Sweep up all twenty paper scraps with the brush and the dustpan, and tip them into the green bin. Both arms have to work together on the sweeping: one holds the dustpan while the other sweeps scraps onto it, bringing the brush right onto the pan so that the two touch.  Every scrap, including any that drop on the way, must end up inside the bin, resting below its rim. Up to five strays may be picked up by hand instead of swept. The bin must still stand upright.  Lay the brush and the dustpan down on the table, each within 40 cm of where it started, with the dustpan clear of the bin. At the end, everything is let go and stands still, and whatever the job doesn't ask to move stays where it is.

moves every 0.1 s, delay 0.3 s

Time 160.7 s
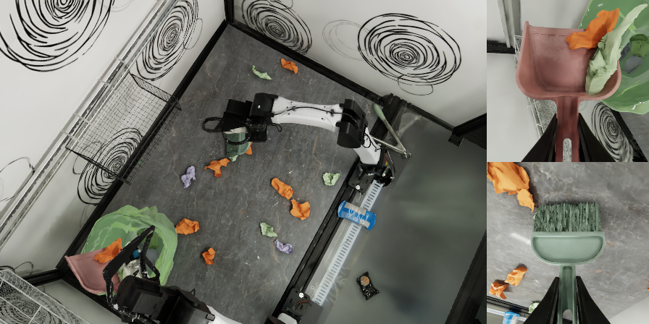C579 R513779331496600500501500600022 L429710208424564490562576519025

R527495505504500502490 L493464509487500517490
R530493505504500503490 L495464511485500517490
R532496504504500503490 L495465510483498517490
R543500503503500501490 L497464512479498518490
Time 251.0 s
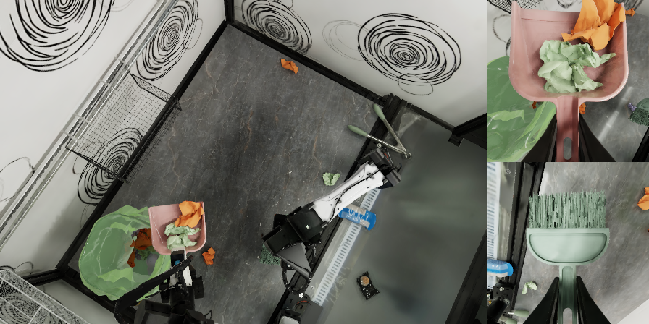C579 R534766249493600494401494514022 L462728227485573567599510511025

R493525494506484497490 L456475483499483512490
R494528494507486498490 L455475482498483514490
R496535497510491498490 L453476478494484517490
R500539498512495499490 L452478475491484519490
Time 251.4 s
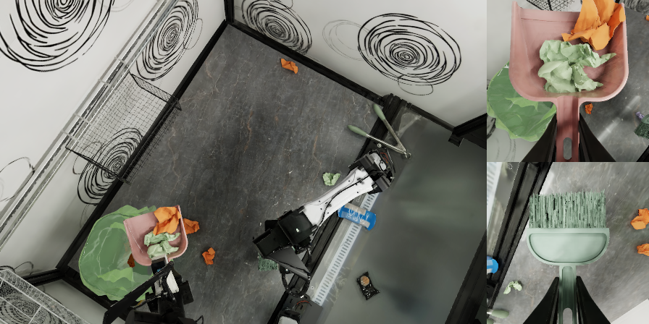C579 R529768245494600492400494496022 L452723222472573563595512528025

R501534500510497499490 L460479480492487517490
R498519515507498500490 L461480478489487518490
R494504529505499501490 L460478475486487520490
R493499541505499501490 L459476473483488522490
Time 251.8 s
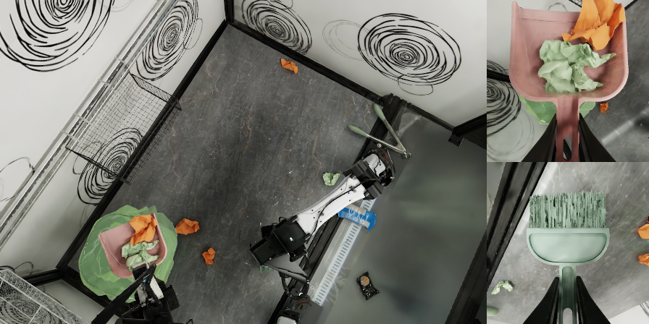C579 R528775243495600498401494487022 L441721216458574552589522539025

R492493549504499502490 L460475473480488523490
R493491552504498502490 L463473474478489523490
R494494550505497502490 L467471475477489523490
R495498548505497501490 L471466478477490523490
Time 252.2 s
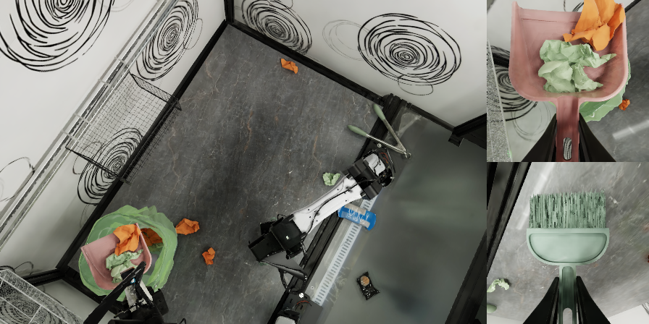C579 R527778249495600503401496487022 L433720210447576536582537543025

R496501548505496500490 L476463482477491523490
R496501549504496499490 L483455492477493525490
R496500550503496500490 L489449498478494527490
R498500536502496500490 L492453501485496524490
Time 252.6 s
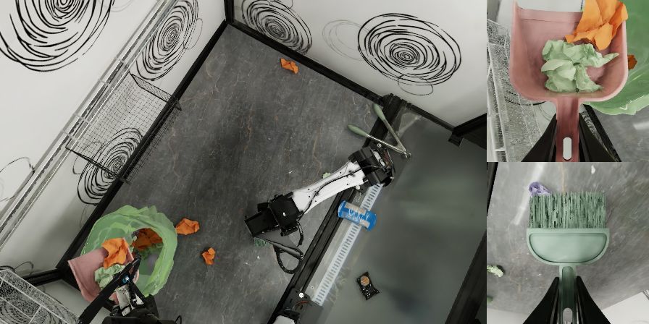C579 R524776264493600505401494488022 L426718202436576513574556537025

R499500535502496499490 L494450507487498524490
R498501538501496499490 L496446511486499525490
R501502531501496499490 L497448509490499524490
R502494529501497499490 L497449514488500523490
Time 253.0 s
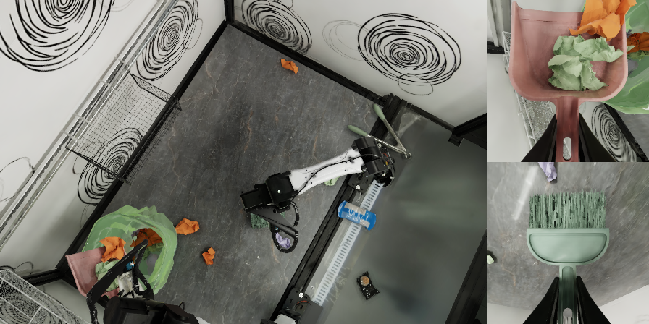C579 R521776278493600507401494489022 L424714203428569498567571522025

R502485524501496499490 L497450512485500523490
R504476513501496498490 L498449511481499522490
R506468504501497497490 L499448512479498522490
R509467507499498497490 L500451509478496520490
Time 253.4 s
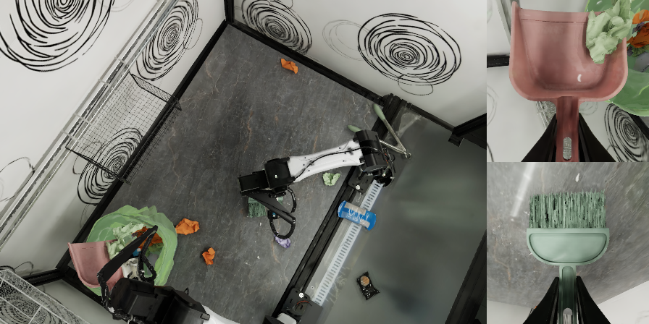C579 R520776287493599507401493489022 L424710208421561491560580506025

R512474516498498495490 L500453506478495519490
R514490529498498494490 L500461505477494517490
R511498538497498494490 L500467505477495515490
R509502543497497495490 L499471502485495513490
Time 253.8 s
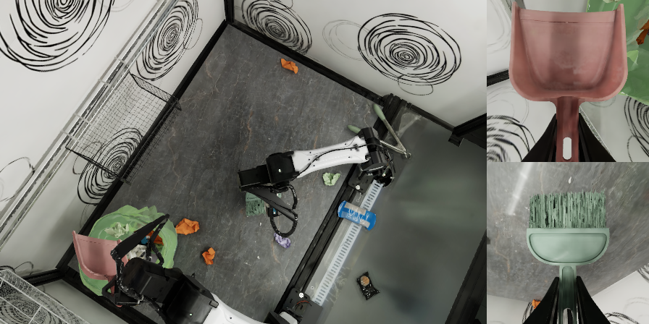C579 R518766288489599506401490487022 L425703214415549482552584482025

R509505542497496495490 L499476499493495511490
R509507535497495495490 L506472497507497512490
R508508527497495496490 L513469498518499513490
R507507515497495496490 L524471499526502511490
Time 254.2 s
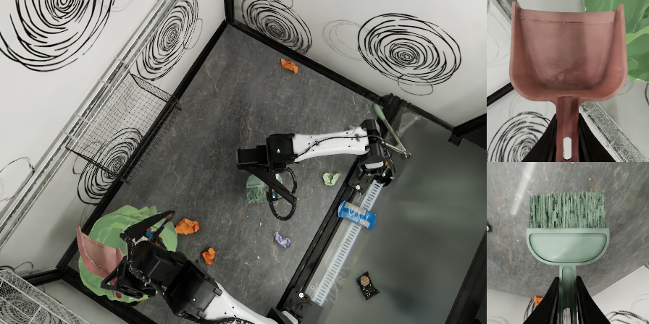C579 R518764300492600504401492489022 L425699216412539472547579461025

R507506506498496497490 L535467499532505511490
R506505499498496497490 L546468500535506508490
R506505499498497497490 L551473504535508504490
R507505499498497497490 L537478506527506504490
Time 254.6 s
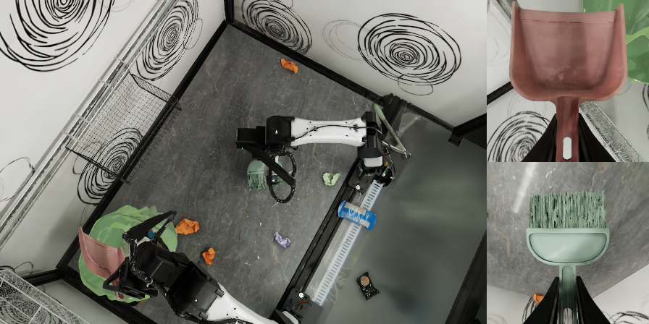C579 R518765310493600503401494489022 L428700216412540475547581465025

R507505499498498497490 L535491508525505498490
R507505500499498497490 L535501508524504494490
R507505500499498497490 L528501507520503495490
R507505500499498497490 L532503504521502493490
